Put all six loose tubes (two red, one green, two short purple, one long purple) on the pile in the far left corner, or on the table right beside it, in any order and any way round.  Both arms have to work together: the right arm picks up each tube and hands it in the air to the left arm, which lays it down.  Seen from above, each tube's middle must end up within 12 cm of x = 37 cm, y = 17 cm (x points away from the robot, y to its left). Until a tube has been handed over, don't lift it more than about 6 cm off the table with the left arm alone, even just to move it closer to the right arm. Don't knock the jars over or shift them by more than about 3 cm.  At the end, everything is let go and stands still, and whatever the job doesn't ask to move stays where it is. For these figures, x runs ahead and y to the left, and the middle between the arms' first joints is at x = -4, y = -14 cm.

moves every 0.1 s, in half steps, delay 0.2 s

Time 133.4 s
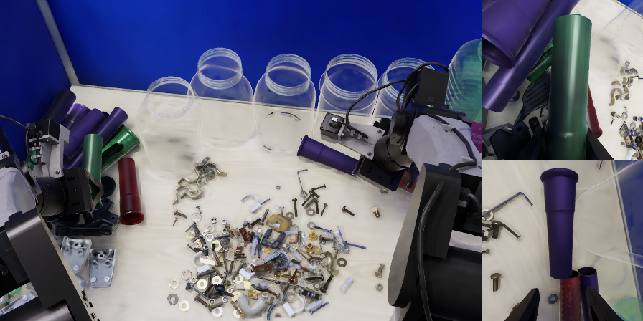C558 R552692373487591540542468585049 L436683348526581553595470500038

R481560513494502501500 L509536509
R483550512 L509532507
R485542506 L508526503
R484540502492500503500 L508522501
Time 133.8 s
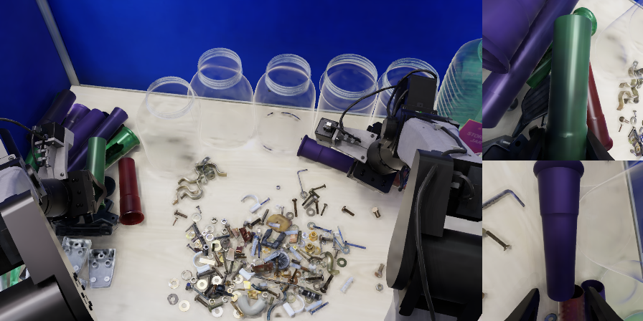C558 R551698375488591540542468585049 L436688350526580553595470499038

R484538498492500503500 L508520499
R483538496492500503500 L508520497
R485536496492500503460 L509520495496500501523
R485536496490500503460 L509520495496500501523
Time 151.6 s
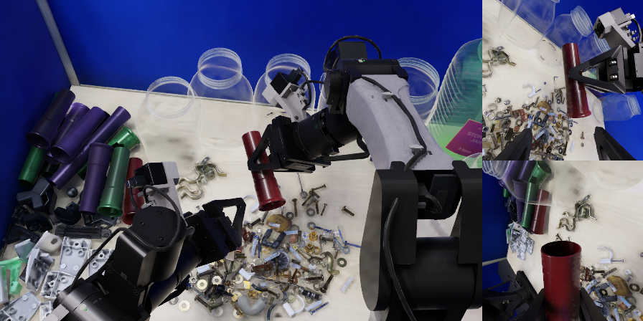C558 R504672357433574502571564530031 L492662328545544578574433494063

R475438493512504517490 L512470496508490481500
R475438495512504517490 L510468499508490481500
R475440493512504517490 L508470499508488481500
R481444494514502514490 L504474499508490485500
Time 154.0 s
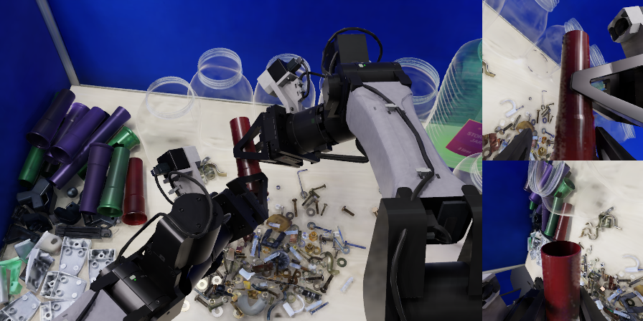C558 R498662356424565508564571529030 L502663338543535583568426496054

L503498506504504503461
L503498506504504503461
L503498506504504503461
R502502498496500499530 L503498504
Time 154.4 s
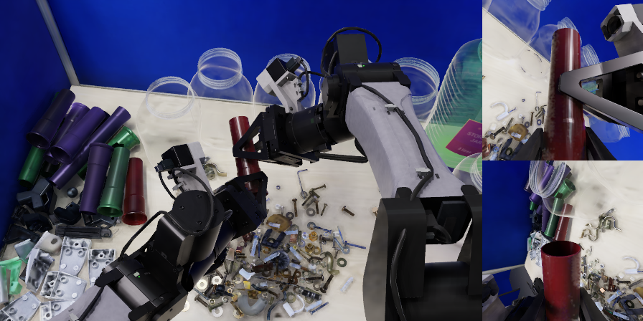C558 R498662357424565509564571530030 L503662339545534583567426494040

R501502496496500499530 L502498502
R501502496496500499525
L504502497
L502506498
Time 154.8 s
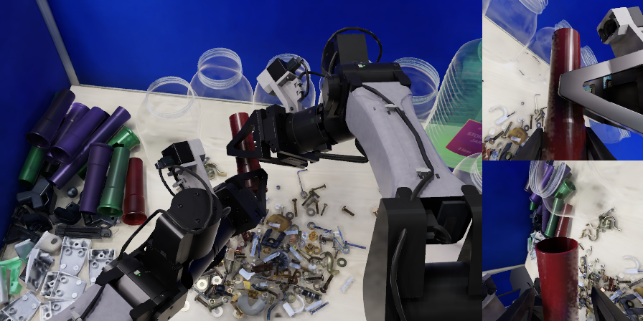C558 R498662357424565509564571530059 L503662340545532583567426492040

L502506498
R529490504503498496500 L502504498
R555480503505496491500
R580484508510490483500 L478504489
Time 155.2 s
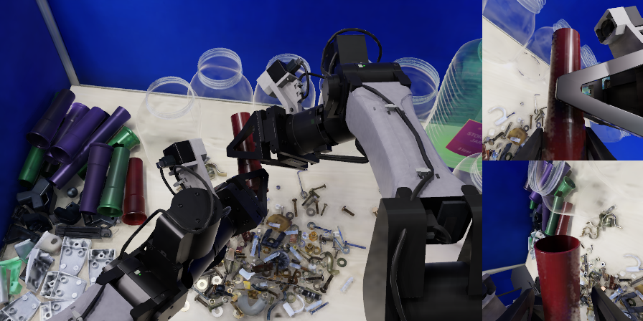C558 R498662356424565507564571529059 L503662340546532583568427491040

R598502507513486474500 L457504479496502503490
R583518499509482475500 L450508476
R576530494506480471477 L438516474493504511490
R574534496508478471477 L432532473488508518490
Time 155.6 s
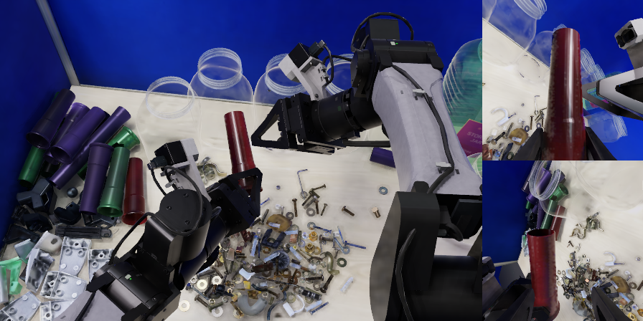C558 R507657359427568511566566536059 L501660340546530583566426490040

R575534500510480470488 L426538471487510522490
R573536503512480468500 L428540475487516524490
R571538503512480468500 L434542476485522526490
R569538505512478468500 L435536480488524528490
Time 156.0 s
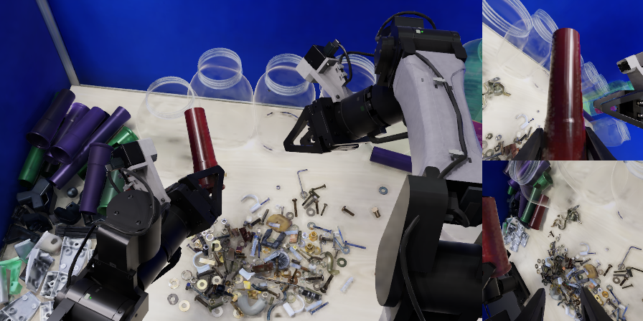C558 R519661359436577509570553547037 L486658339541529586569428491040

R555532505507484475500 L471516478492526519490
R564540508510482470500 L484500484498530516490
R574546510514480466500 L485496492500528516490
R589554517519476459500 L460498503502520518490
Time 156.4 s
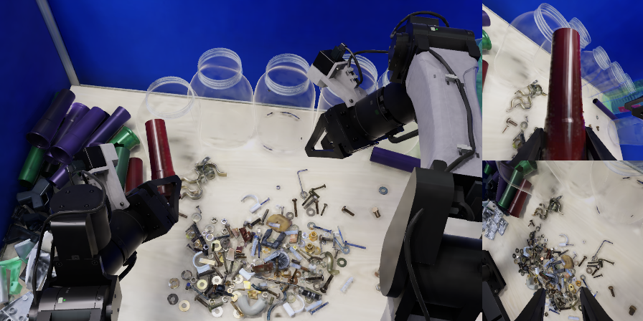C558 R527664361446583509571540557037 L472664338538539584577437495040

R596562524520474455500 L457498508505518520490
R596568526522472453500 L459498509507520521490
R596574526522472453500 L459496513507520521490
R596576524524472452500 L458498516509518523490
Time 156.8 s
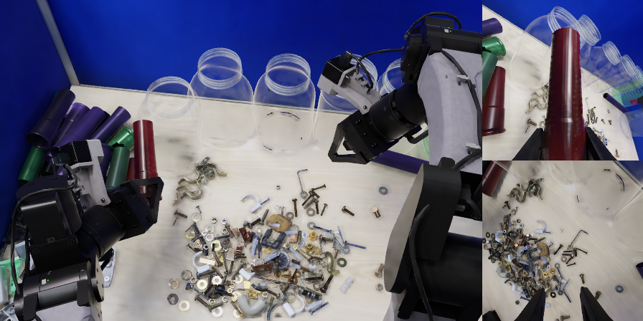C558 R537669362459590512569522569037 L463666340538544582582443493040

R598572527526472452500 L456498518509516523490
R599566529528472450500 L454502518511514523490
R599556533530472450500 L453498522513514522490
R599548533532472449500 L451496525513514522490
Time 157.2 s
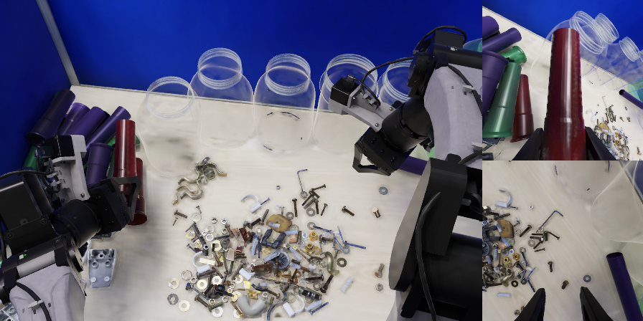C558 R548678364475595517561502579037 L454670343536548580587452490040

R597538534532472449500 L451492527515512522490
R579522530527480460500 L467484523514512518490
R572510529527482462500 L472484520514510516490
R566504528526486464500 L478484517512510513490
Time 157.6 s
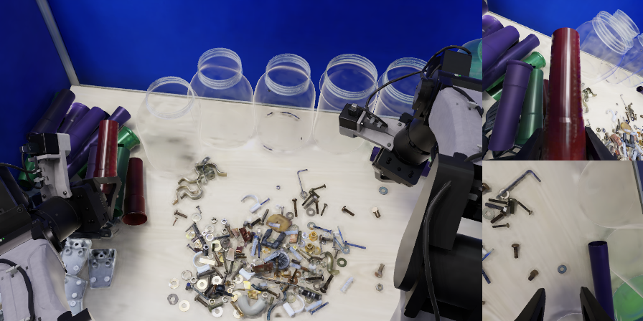C558 R558687366488597523549486586037 L446673345533551580591459488040

R563504522524488467500 L476486515509508511490
R559498520522490471500 L480484515509508509490
R553492519521492473500 L483484512509508507490
R549488518519494475500 L485484512507506505490
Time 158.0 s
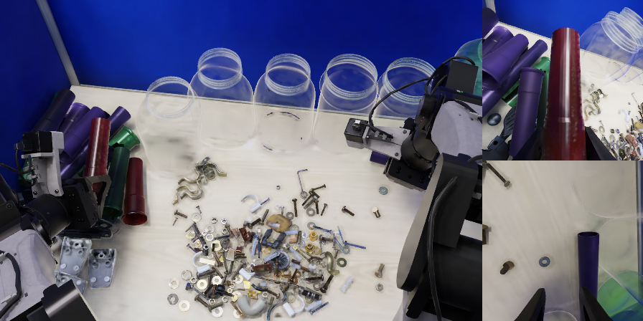C558 R565692369498595530536473589037 L441674347531551580593467485040

R544488514517496478500 L487484512506506503490
R544488512517498478500 L487484512506506503490
R544490510516498480500 L487486510504506503490
R542488511516500480500 L489486509504504501490
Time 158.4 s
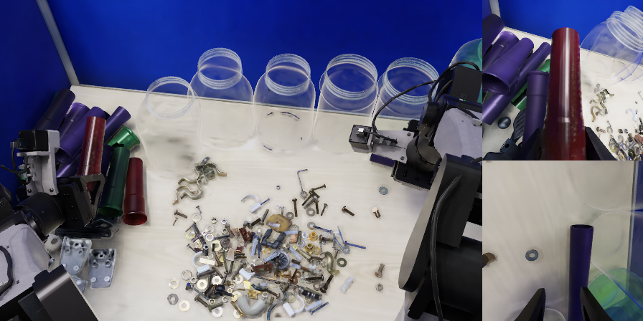C558 R569693371502594535529466589037 L438675348530551581594471483040

R538486509514502484500 L495484507504504499490
R531486506512504486500 L499486506
R527482507511504489500 L501484506
R525482505511506489500 L501484506
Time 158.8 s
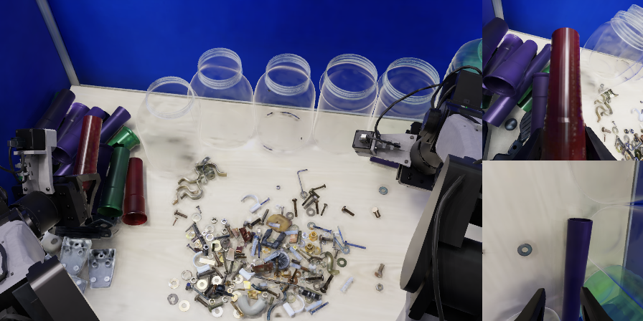C558 R572694371505592538524462589037 L436675348529551581595473482040

R523482503509506489500 L501484506
R525482503509506489500 L501484506504504497490
R521484503507506491500 L501488504
R514492502505504495500 L504494499
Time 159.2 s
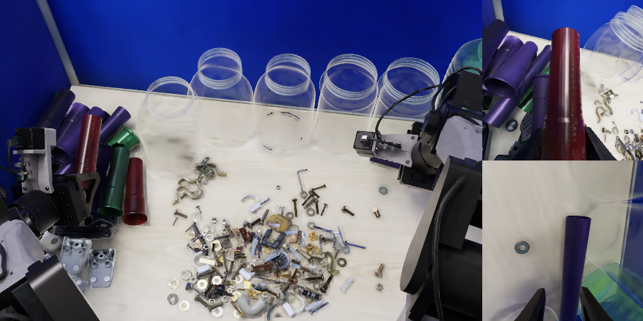C558 R573693372507592540524460589037 L436674349530550581595474482040

R506500501 L504500497
L503502496
L503502496
L501504496
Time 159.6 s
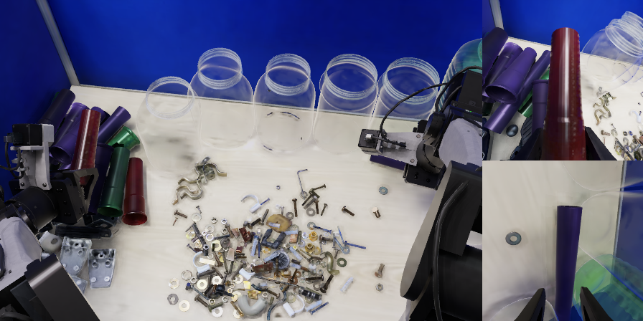C558 R575691372510590542524457587037 L436673350531548582594474480040

L502504498
hold
hold
hold
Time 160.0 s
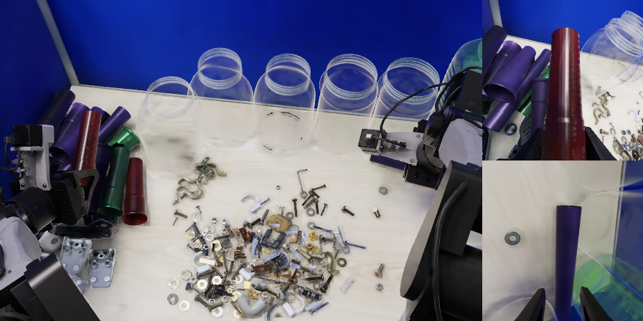C558 R575691372510590542524456587037 L436673349531549581594473480040

R505518505496504499506 L503508504493498505490
R511534511494508499506 L503516508485498512490
R518552516492512497500 L505518509478496519490
R521568521490514497500 L505522509473496524490
R520566526492512497500 L501528506471494524490
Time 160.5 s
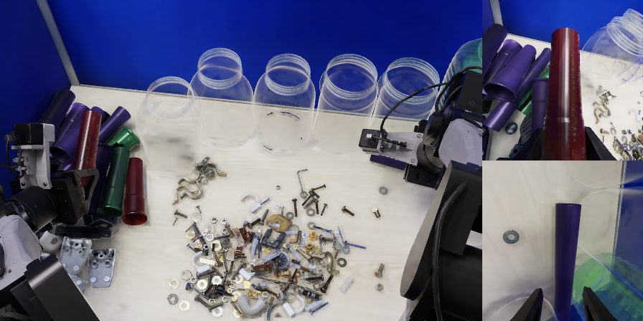C558 R576692372512590542524457587042 L436673350531551580595474481040

R516552530498508498500 L497534504471492524490
R514532532502506498500 L497548506473490522490
R509534523 L497558508477492521490
R504530516 L495556511484490516490
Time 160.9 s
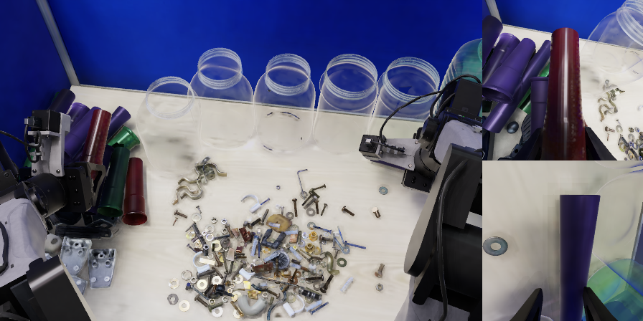C558 R578700374514591538528459587042 L438674352526562574597481482040

R502528512 L491548511490490513490
R502522512 L489532511497490510490
R502518512 L491524507499492508490
R502516512498502500460 L494518501499492506520
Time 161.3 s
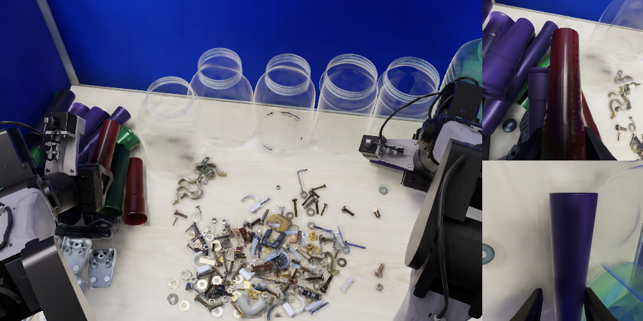C558 R579702375515591538528459587042 L439680353522570568598485484040

R502516512498502500460 L498518498499494504520
R501514508498502500474 L500518498499494504518
R498514502498502502474 L500518498499494504500
R498514500496502503474 L500516498496494503500
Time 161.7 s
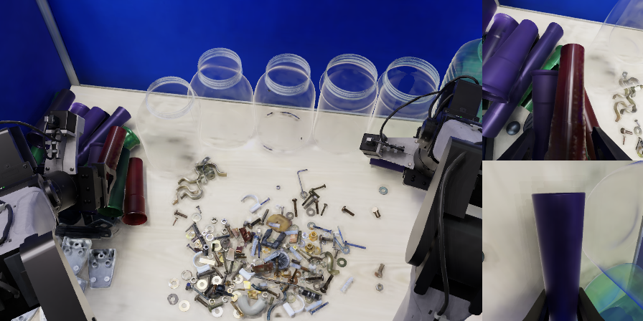C558 R580703376515591538528459587027 L438681354520570569598486485058

R496514499 L498508500
R481504492498490500490 L495492493
R462496485500480500490 L496480482
R433492481498472502490 L497468476499502496500
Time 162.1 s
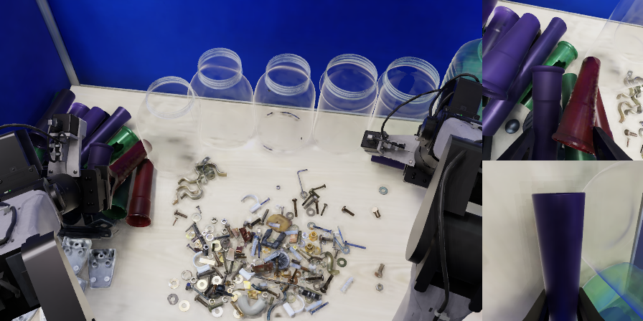C558 R580703377516591539529458586027 L438683354518571568598488487059

R406488476497464506490 L500458470499504494500
R392484474497462510490 L500454468501504494500
R387478468494470517490 L508448471503508490500
R387472466491478523490 L517440474504510487500
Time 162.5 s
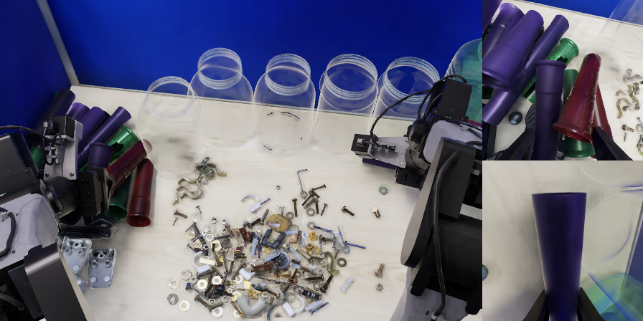C558 R574703378514590541522457587027 L438681351517572568599487489059

R384466465489486526490 L521438473504510485500
R407466468491492523490 L519448477504510487500
R409456468489502528490 L529450474504510483493
R409448470486510530490 L537450471503512479493
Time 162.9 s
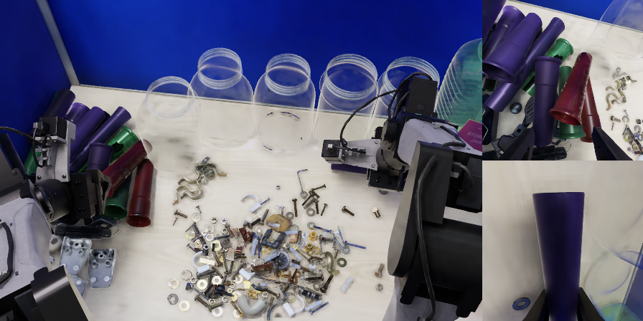C558 R561703376506592539515461591027 L438677348519571567598483489059

R399440469484514534490 L542444470505512477500
R393432472483520537490 L552440469505510475500
R397426469481526537490 L562440466505510473500
R420430474484524532490 L557448470503508475500
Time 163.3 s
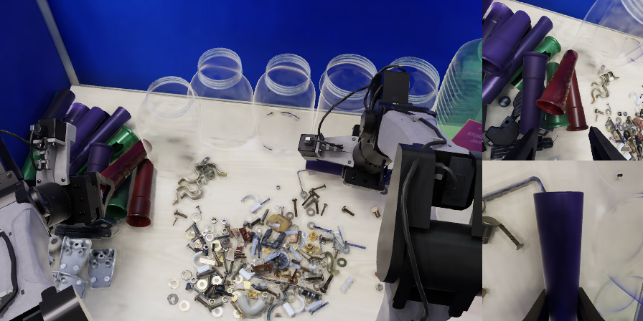C558 R547701373497595531522471593027 L442673344526570567596476487053

R424428472482530533490 L567454469502506471500
R421428466478534535490 L580460467500506468500
R413424465474538536490 L594462463498506466500
R410422463473540538490 L597474459493504465500
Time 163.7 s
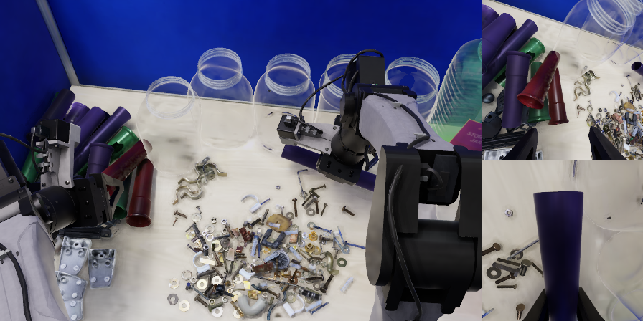C558 R537696372490596524534480592027 L446668341531567568594470486053

R414426461471542538490 L597482457489500463500
R420430456467542539490 L593486458489496463500
R424432456465544539490 L588486462487494465500
R426432457465544539490 L578486468488490469500
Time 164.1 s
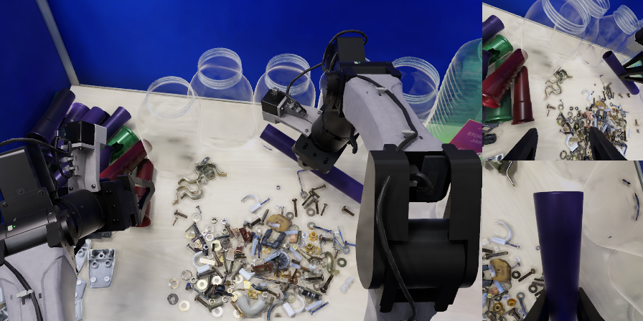C558 R525687371479596518555497583027 L461663337542561568589458482053

R428434455465544539490 L570484477490486473500
R428436455463542537490 L566482481491484475500
R428432455463542539490 L560478484493482475500
R430428459465540539490 L555476491493480475500
